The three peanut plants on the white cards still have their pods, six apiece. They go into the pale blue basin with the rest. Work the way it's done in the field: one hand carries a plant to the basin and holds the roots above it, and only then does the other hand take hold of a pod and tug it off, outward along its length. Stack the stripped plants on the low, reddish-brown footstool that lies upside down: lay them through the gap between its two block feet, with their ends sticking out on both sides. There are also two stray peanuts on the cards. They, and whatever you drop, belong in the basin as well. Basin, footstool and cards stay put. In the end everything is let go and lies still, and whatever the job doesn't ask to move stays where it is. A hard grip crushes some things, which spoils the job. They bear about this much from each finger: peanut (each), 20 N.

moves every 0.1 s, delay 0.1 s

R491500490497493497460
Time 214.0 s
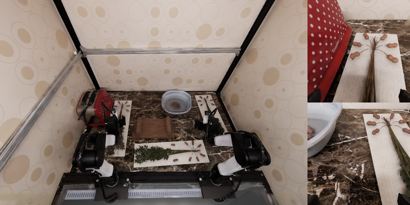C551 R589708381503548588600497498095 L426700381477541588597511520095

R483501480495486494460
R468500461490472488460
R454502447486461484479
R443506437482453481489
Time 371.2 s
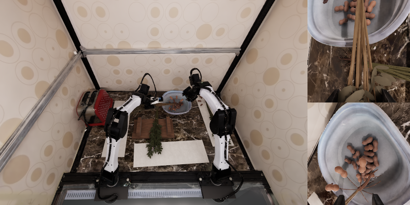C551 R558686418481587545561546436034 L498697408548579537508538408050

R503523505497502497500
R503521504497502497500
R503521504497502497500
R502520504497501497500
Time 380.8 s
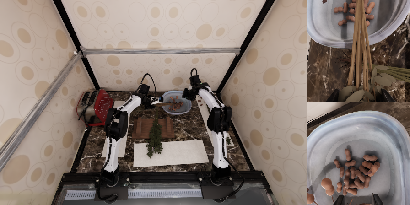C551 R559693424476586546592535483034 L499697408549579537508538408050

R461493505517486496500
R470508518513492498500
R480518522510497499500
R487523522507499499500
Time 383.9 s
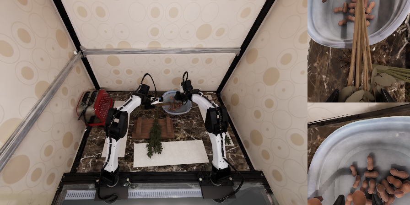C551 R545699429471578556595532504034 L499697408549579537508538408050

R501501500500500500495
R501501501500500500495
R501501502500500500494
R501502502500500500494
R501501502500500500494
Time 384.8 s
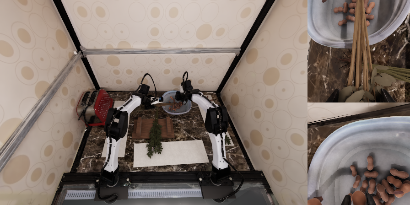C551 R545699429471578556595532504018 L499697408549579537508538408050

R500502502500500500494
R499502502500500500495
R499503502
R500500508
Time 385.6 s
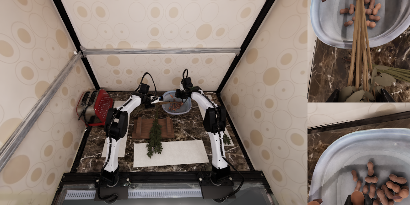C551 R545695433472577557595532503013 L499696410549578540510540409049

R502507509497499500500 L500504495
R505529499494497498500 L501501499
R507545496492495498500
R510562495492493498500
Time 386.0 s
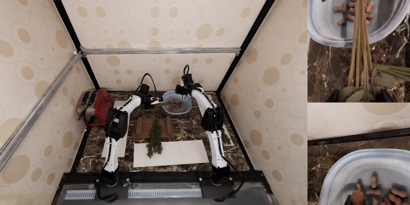C551 R545691438470574560594534505013 L498697408548580537507538408049

R511572497492491498500
R510567498494491498500
R506555499496492499500
R501536498498493499500
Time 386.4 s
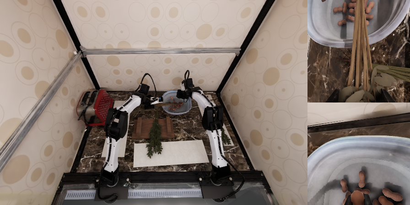C551 R549705438468578554594533507013 L499697408549579537507538408049

R497522499499495500500
R497518498499496500500
R498519497498497499500
R499520496498497499500
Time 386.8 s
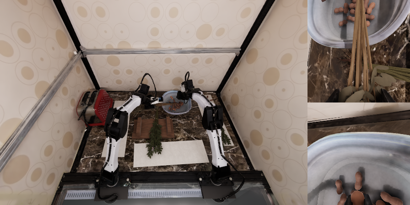C551 R549708438467578553594533510013 L499697408549579537507539408049

R499521496498497499500
R499520496497498499500
R500516496497499499500
R500509498
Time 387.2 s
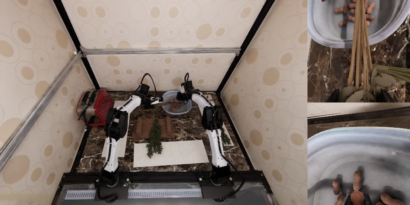C551 R549711438466579552594533512013 L499697408549579537508539408049

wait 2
R500498500
R500498500
R500498500
R500498500
R500498500
hold
R500498500
hold
R501498500
R501498500
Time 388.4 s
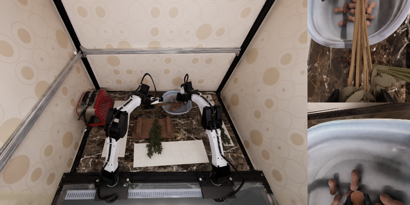C551 R549713437466579551594532512013 L499697408549579537507539408049

R500498501
R500497501
R500497501
R500497501
R500498501
hold
R500486500501500500522
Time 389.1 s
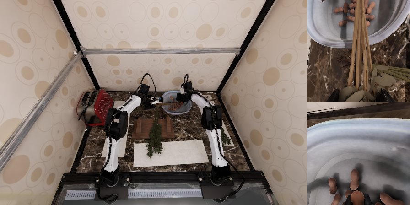C551 R549713437466580550594532512013 L499697408549579537507539408049

R500475500501500500522
R503459496504495496512
R506448492507490492500
R511435483510483485500
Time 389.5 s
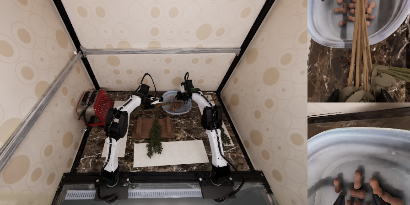C551 R549709437466580550594531514034 L499697408549579537507539408049

R514416479514478481500
R502419474518475479500
R489433470519474478500
R469464461517474477500
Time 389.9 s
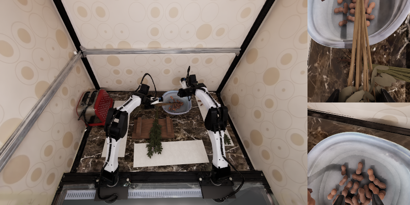C551 R551690432469579553593514534034 L499697408549579537507539408049

R449490458515473476500
R451508471512478480500
R464509489512485486500
R485511511511493492500
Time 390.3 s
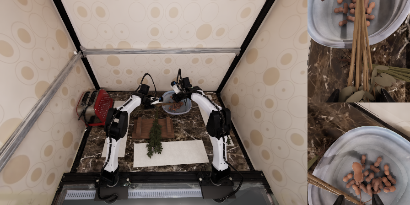C551 R536688418469580552580492559034 L499697408549579537507539408049

R497516524509499496500
R498520525506500497500
R498527521503501498500
R500518514
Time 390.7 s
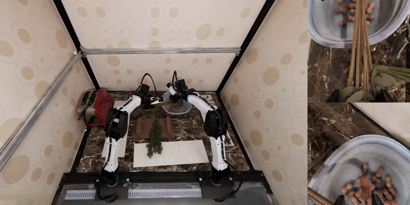C551 R533693422471578556578485561034 L499697408549579537507539408049

R501505510503500499500
R501498508503500500500
R501498507503500500500
R501500506
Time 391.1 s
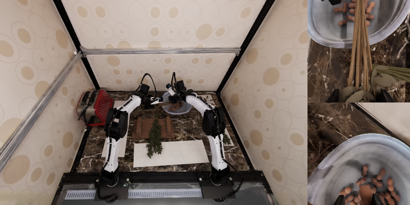C551 R532695424471578556577484561034 L499697408549579537507538408049

R502502505
R502503504
R501503503
R501503501
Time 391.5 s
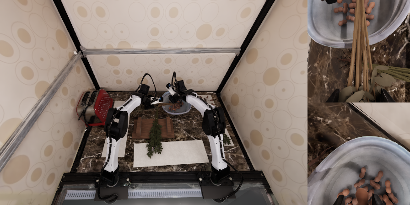C551 R532695425471576558578483561034 L499697408549579537507538408049

R500502500
hold
hold
R500501500500500500495
R500502501500500500495
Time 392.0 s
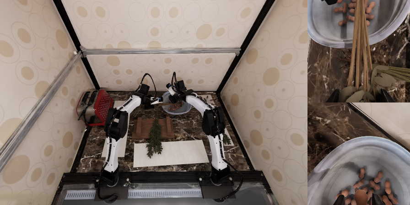C551 R533695425471576558577483561033 L499697408549579537507538408049

R501503501500500500494
R501504502500500500494
R501503501499500500494
R502503501499500500494
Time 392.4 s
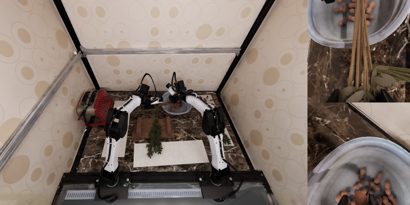C551 R532696426471576558577483561024 L499697408549579537507538408049

R501501501499500500494
R501499501500500500494
R500498500500500500494
R500498499500500500494
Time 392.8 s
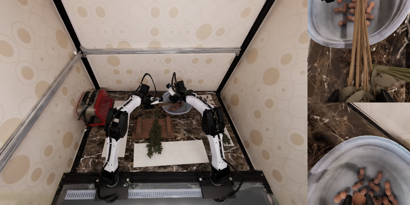C551 R533697426472576558578483561016 L499697408549579537507538408049

R499499499500500500495
R499499499
R495496504
R490493509
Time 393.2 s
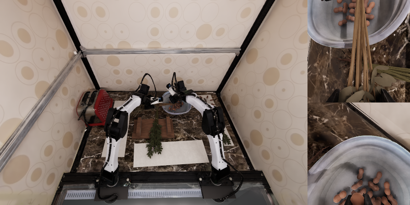C551 R533697426472577558578483560013 L499697408549579537508538408049

R487491514
R486491515 L500501497
R487493511 L502502494
R489494507 L503503492497502501490
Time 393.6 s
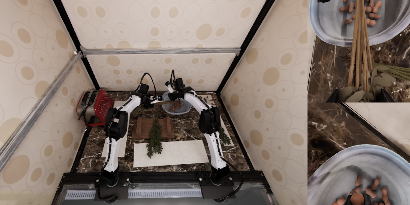C551 R531694431472576558578482561013 L498696409548578539510540409049

R497510502495505504500 L503501496
R502524503491510509500
R510542507486518517500 L500498502
R516553512482524523500 L500498503
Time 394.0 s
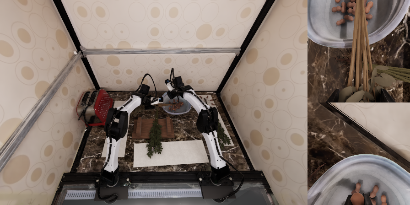C551 R529694434471575559581486557013 L499697407548580536508537407049

R519552516482527526500 L500498503
R520548518483528527500 L500498503
R511531514489522523500 L500498503
R501515511493516519500 L500498503
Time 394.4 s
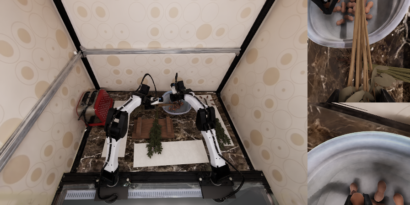C551 R537713438470580552593512535013 L499697407548580536508537407049

R496500508498509513500 L500498503
R492497505500505509500 L500498503
R493498502500502506500 L500498503
R494500501500501504500 L500498502
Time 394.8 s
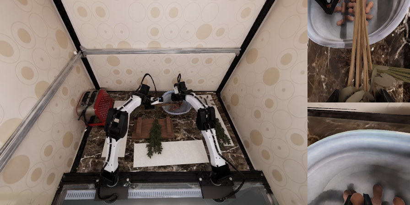C551 R539714440467579553594523524013 L499697407549580536508537408049

R495501500499501503500 L499499502
R495501500 L499499502
R496501500
R496501500
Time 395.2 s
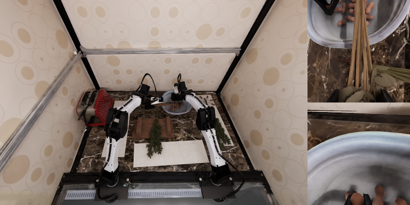C551 R538714440466578553594525523013 L499697408549579537508538408049

R497501500
R498501500
hold
hold
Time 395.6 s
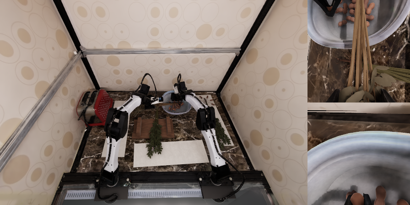C551 R538715440466578552594526522013 L499697408549579537508538408049

hold
R499489500501499500540
R500479499501499500540
R503468495500500500540
R505463490499500499540
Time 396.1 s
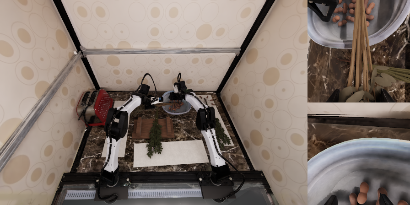C551 R537711441465577554594527523056 L499697408549579537508538408049

R511452482498500499533
R514436477499500499514
R523428475
R531430473504501499500
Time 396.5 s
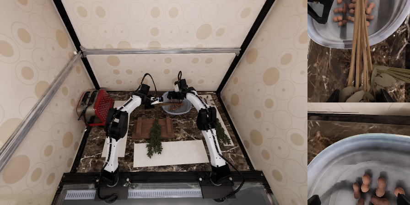C551 R538705438466579551594527522093 L499697408549579537508538408049

R547452466503502497500 L499489499500498500490
R562473463503504495500 L499478498500497499490
R574485463505505493500 L497467493499491497490
R578485464507505493500 L495459487497485496490
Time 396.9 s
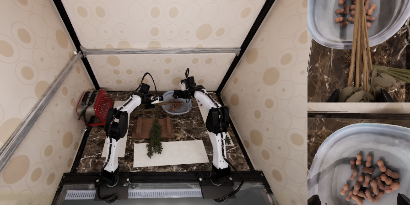C551 R550694426468580550595525519093 L499695408549579537509538408049

R577483464510505492500 L492457474496474493490
R574481464512504492500 L491456463496465490490
R570488460512504491500 L491463453495457487490
R567495458511503490500 L490467455496452485490
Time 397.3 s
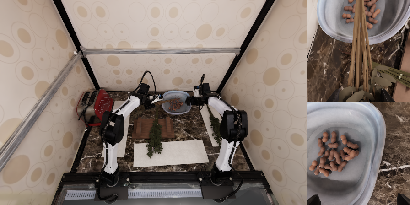C551 R574696412477581554597520512093 L497687400543579543531532411049

R565503455510503490500 L487476457496447484490
R563508454509503490500 L484483458496445484490
R562510454509503490500 L481490457496443484490
R561510454509502490500 L479494456497442484490
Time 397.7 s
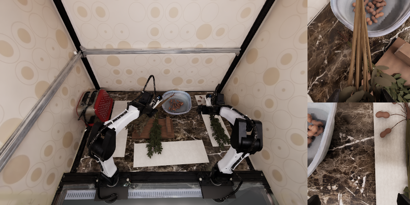C551 R595702396487581558599512506093 L497682383531578554570520432049

R556508456509501491500 L476500456497442485490
R552507459509500491500 L474505456497442485490
R537502470508499492500 L473519461498454489490
R525498479507497493500 L473531466499466494490
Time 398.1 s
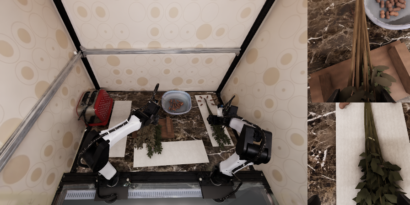C551 R615709381496579561600506499093 L496683369514578560596505471049

R511493490506496495500 L473549472501478498490
R503491494505496496500 L480558477504486499490
R500492495504497497500 L487553485506491498490
R500493494503498498500 L494543495507493497490
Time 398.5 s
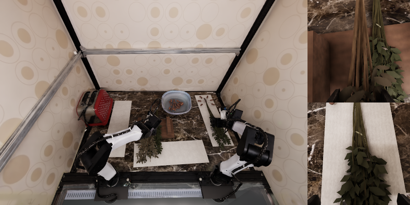C551 R619710379497577564600503501093 L489702357503582557599504490049

R500494493 L499528505508494497490
R500495492 L499522507508495498490
R501495494 L497510506508496499490
R500498497 L496504505507496499490
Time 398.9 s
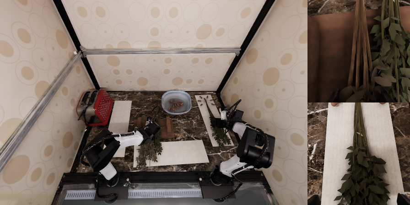C551 R619708378497576565600501502093 L489713356503581558600502492049

R500500498 L496501503505496500490
R500502498 L496501503505496500490
L496501502505497500490
L496501502504497500490
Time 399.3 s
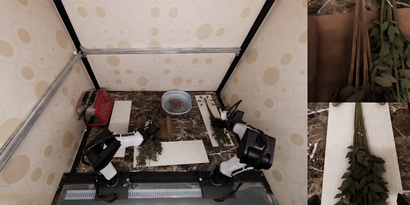C551 R619708377497575566600501503093 L489714356504580560600501493049

L496501502503497501490
L496500502502497501490
L496500502
L496501501
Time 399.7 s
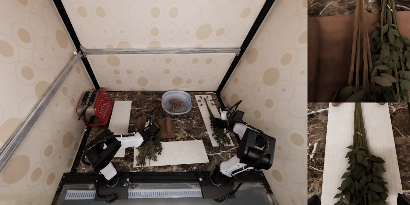C551 R619708377497575566600501503093 L489714356503578562600501494049

L496500501
L496501501
L496501500
L497501500
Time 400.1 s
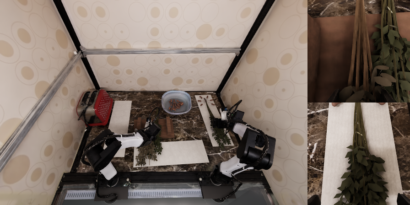C551 R619708377497575566600501503093 L489714357503578563600500495049

L497501499
L498501499
R501507503491499500500 L498501499500500501517
R501513507482498499500 L498501499500501501517
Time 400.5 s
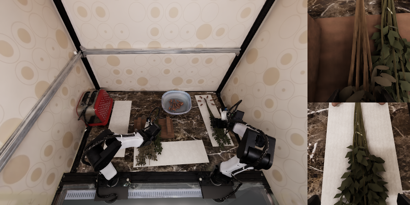C551 R619708377497576565600501503093 L489714357503577563600501495049

R503519510474498499500 L498491497499501501515
R502525507469497498500 L499484491497502501500
R498533496474498499500 L500465485496502501500
R497538488481499499500 L502447481497502500500
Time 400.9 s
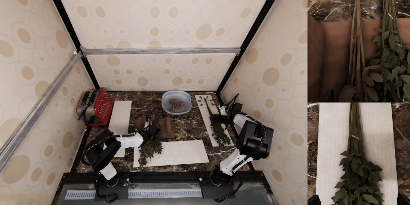C551 R621710384497586552600501504093 L488712357501576565600502497064

R497538485487499499500 L508440480497503499500
R497535490491499499500 L510445478497505500500
R498527494494499499500 L518459479491516504500
R498519497496499499500 L526467481487528506500
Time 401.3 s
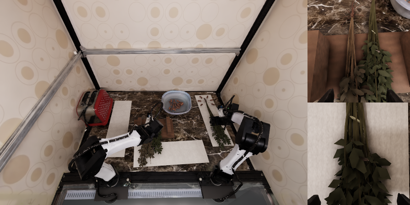C551 R621718381496591542600502504093 L493694355505575566600499494064

R499512499497499498500 L528474484487530506500
R499511499497499498500 L527483484487529505500
R498511498496499499500 L516497483488522505500
R498511497496499499500 L508503484490515504500
